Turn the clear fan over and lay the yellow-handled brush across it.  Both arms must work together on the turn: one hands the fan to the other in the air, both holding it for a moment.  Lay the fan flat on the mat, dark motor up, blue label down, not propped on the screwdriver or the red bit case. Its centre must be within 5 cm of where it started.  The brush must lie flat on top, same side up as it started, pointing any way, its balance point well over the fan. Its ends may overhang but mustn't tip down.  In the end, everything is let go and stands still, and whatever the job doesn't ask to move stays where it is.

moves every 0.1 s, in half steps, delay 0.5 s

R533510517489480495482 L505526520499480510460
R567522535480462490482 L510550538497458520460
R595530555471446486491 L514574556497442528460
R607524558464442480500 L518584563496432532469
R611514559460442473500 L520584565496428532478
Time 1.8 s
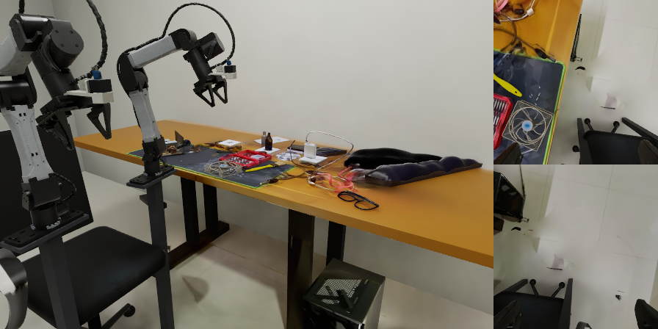C518 R419544421542589481459499409093 L478543547545587480461499408093

R611510563459442468500 L520580565494426531493
R611510571457442466500 L518580565494424529500
R614508578458442464500 L514580562496424532500
R611506588458442462500 L511578559496426532500
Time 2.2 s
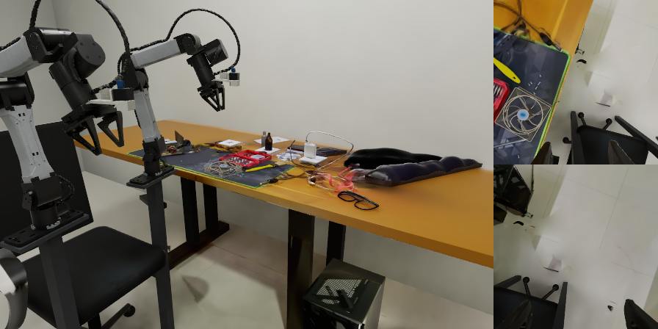C518 R428551428546587484478494403076 L478550552539591486477495403038

R611504594459442460500 L510574556497426532500
R608510606460444458500 L506572553497426534500
R605516611461444459500 L503570551497424534500
R597516617464446457500 L503580557499440529500
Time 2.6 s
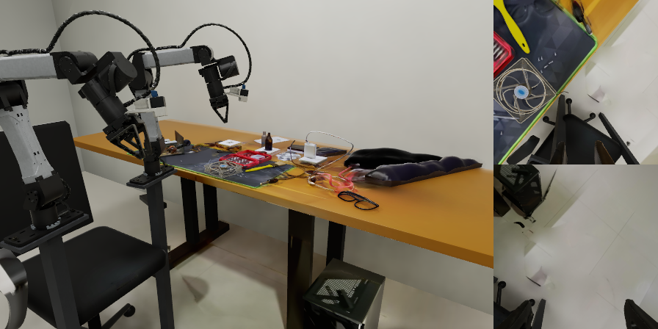C518 R443558441558580488510478403076 L482563561526597495513491401024

R591510618464448455500 L505586566499454518500
R576498601470458459500 L506584562501472511500
R563492583475466462500 L504582553502484507500
R543482547485480471500 L504554532503494505500
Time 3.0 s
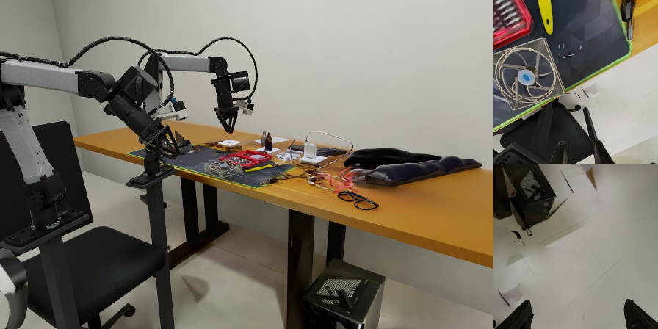C518 R457564458572569496535459416076 L485575569510599499547494412024

R527478522492490477500 L502528517
R515482506495496486500 L497510510
R509490505498498491500 L492508508
R505496505 L488508507502500507500
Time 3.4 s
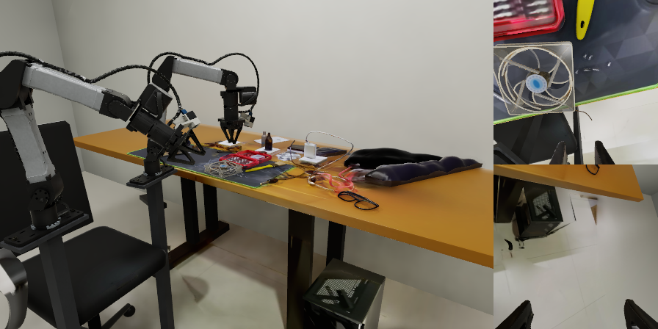C518 R468571477580559507549441436076 L486588578502600499566498425024

R503496505 L486508507502500509500
R503500503 L486508505500500508500
L487506503500500508500
L487504501
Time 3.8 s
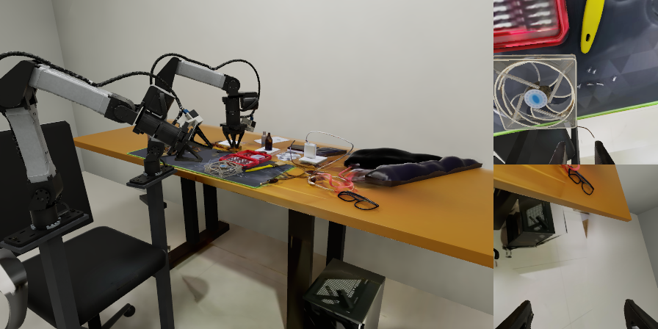C518 R472569480585552510547434442076 L488592581503600499568497427024

L492500500
R499504502 L494500498
hold
hold
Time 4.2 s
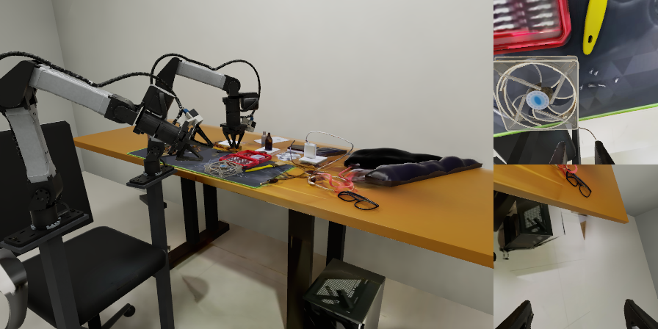C518 R473568481586550510546433442076 L488593581502600500568499427024

hold
hold
L504530501
L506560502
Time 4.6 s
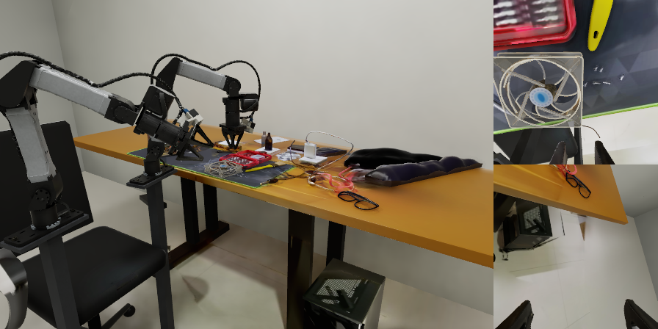C518 R473568481586550510546433442076 L487593581500600500568500426024

L510578501
L518574503
L528558505501500490500
L530544504501500488500
L528536503501500488500
L522528502501500490500
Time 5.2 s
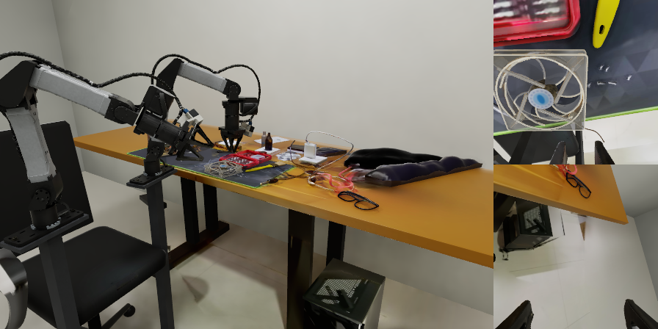C518 R473568481586550510546433442076 L485598581497600499568502426024

L518522503500500492500
L516520502502500494500
L514520502
L512522501
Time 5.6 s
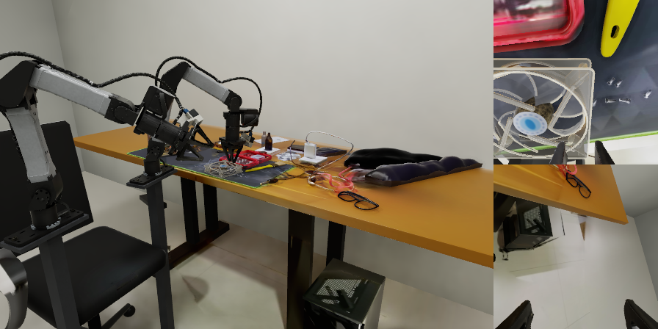C518 R473568481586550510546433442076 L486608581496600499568502426024

L510522501
L512520501
L510514501
L510508501
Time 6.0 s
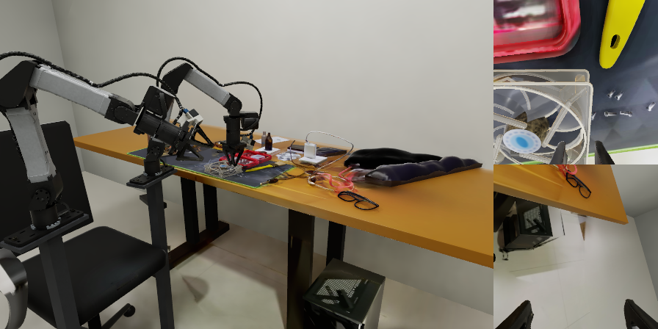C518 R473568481586550510546433442076 L487612581498600500568501426024

L510502501
L510502501
L508502500
L508502500
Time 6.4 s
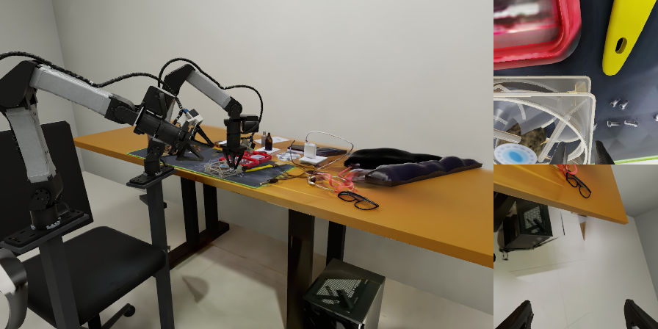C518 R473568481586550510546433442076 L487615582498600500568501426024

L504502499
hold
hold
hold
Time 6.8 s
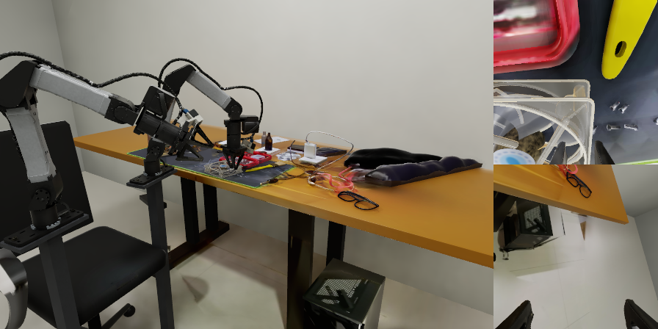C518 R473568481586550510546433442076 L487615582499600500568501426024

hold
R514510549493484488500 L501500496500500500476
R525522598483468477500 L504500493500500500476
R533532637476454467500 L506470493498500499492
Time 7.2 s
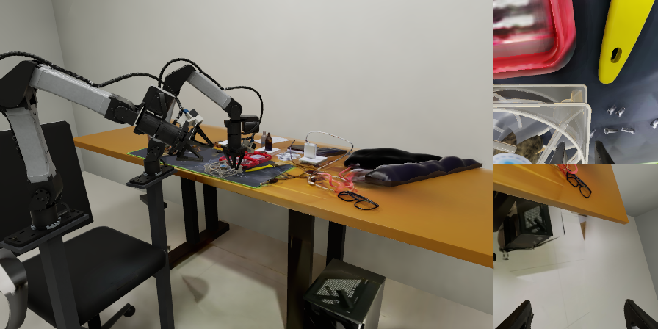C518 R473568481586550510546433442076 L488615582500600500568500426024

R537522649474450458500 L506440493500500500493
R537502647475452446500 L512416487500500500493
R532488650479452438500 L520398480499500498493
R523488651480452435500 L524394471
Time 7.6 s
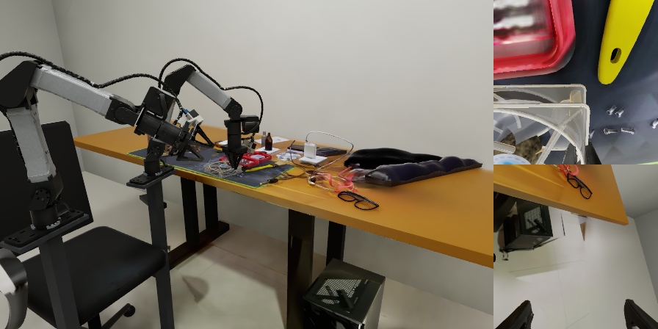C518 R473568482586550511546432443076 L488615582500600500568500426009

R513490651482454435500 L523394463
R503490650483454433500 L527410453500500500493
R496486654485454432500 L529428446
R492474653491456427500 L527450447
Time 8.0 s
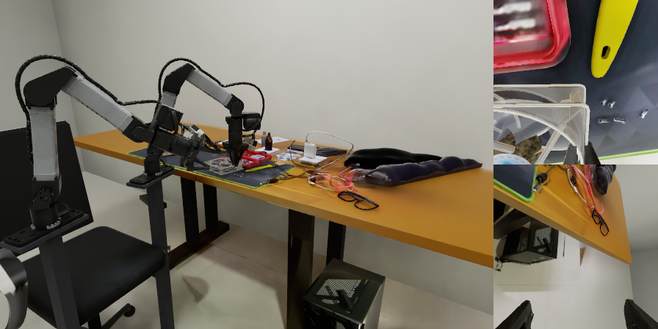C518 R476582508586543528551420467076 L490610581499600500567501426008

R487468648495458426500 L525466453498498506493
R484462622497466433500 L519472462498496506493
R482460597499472442500 L517472467
R491452558503482457500 L510476478
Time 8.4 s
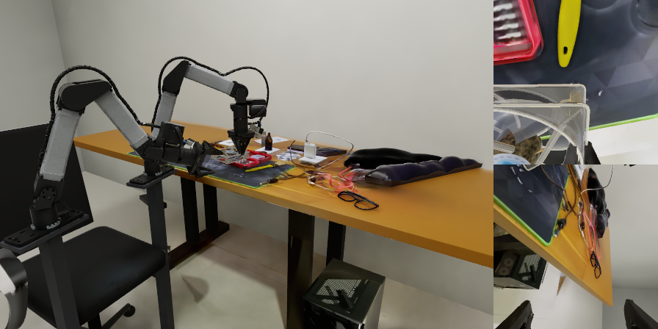C518 R476592531584530545538408489076 L497597576502600500566499425008

R499448529506490469500 L501480488
R503452511506494477500 L495484495
R504460507507496483500 L497484497
R504468507504496486500 L499484496
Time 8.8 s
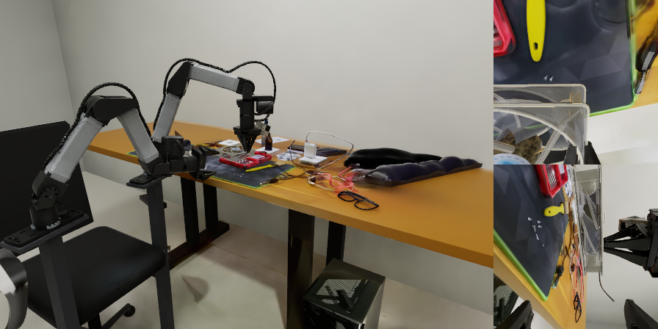C518 R473598553578513561515401502076 L502593569501600500565500424008

R504474507503496488500 L501484496
R505480505503498490500 L501486496
R503488503 L501490496
L499494496
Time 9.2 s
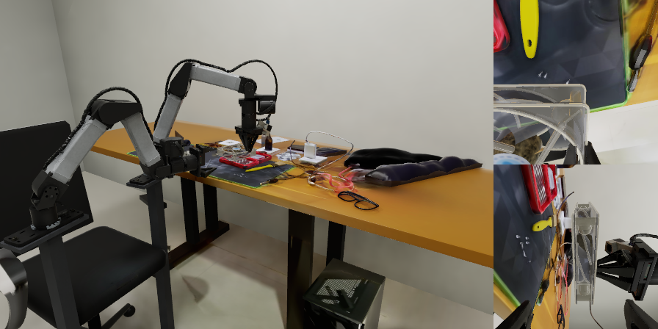C518 R472595557576505564504400502076 L503592567500600500565500424008

L499496496
L501498498
hold
hold
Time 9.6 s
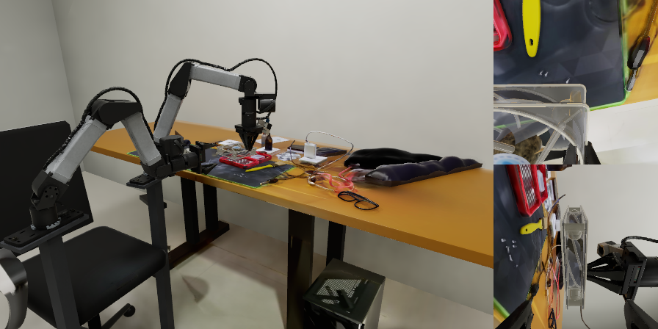C518 R472592559575500566499400500076 L503591567500600500566500425008

hold
R522500512
R537502523
R544504528
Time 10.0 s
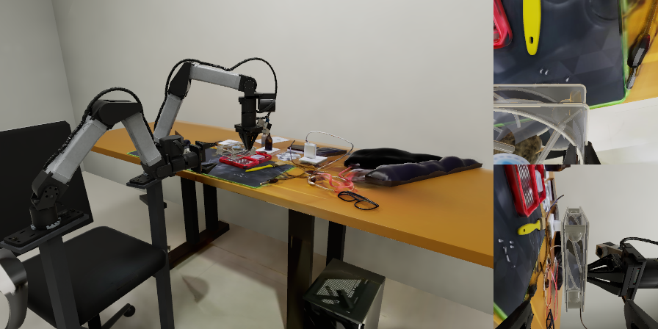C518 R472592559575499566498400500076 L503591567499600500566500425008

R537514523497500505500
R527520516495500509500
R522522512494500509500
R517520513495500509500
R517518513496500507500
R516520510496500507500
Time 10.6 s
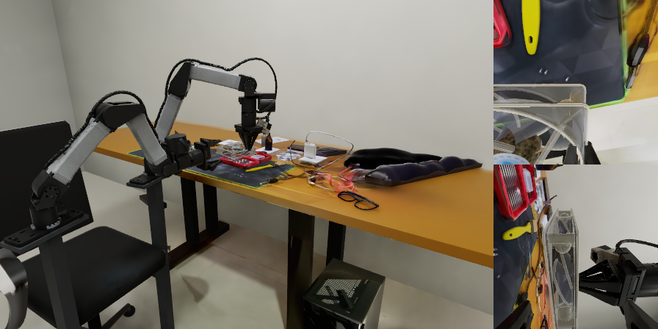C518 R477589563575495566495400498076 L503591566499600500566500425008

R516518510496500507500
R514518510496500507500
R512516508497500505500
R509516505497500505500
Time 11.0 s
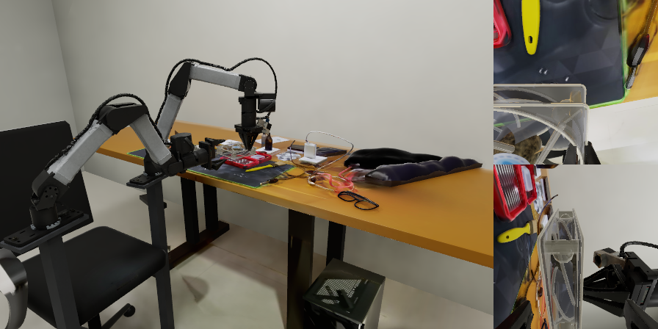C518 R481589565575496566496400499076 L503591566499600500566500425008

R504516501497500505500
R502516499497500505500
R502512499497500505500
R502512499
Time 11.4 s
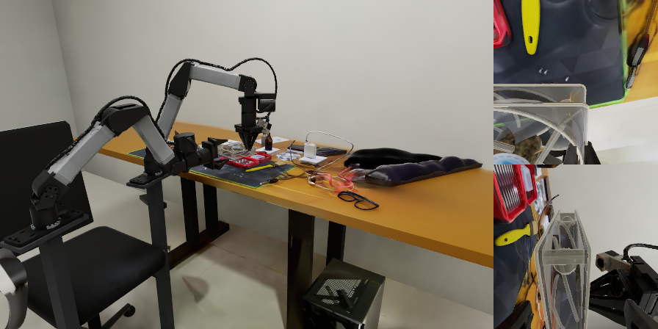C518 R483590567575497566497400499076 L503591566499600500566500425008

R502510499
R502506499
hold
hold
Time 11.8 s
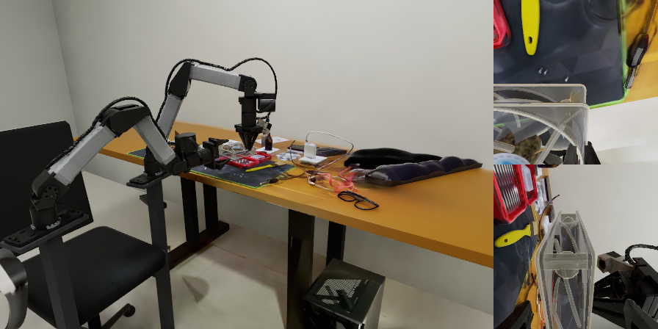C518 R484591568575497566497400499076 L503591566500600500566500425008

hold
hold
R500498500502500501460
R500498500502500501460
